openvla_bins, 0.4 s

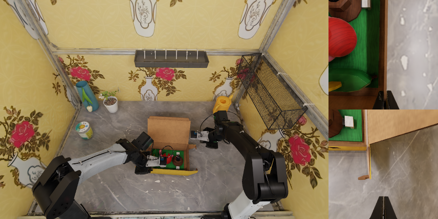R 209 175 856, -36 40 84, 9 -88 46, 0. L -68 296 777, 37 62 69, -6 76 -65, 3. Camera 845, 1 -66 -75

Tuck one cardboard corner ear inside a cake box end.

119 133 138 127 128 130 0 128 128 128 128 128 128 0
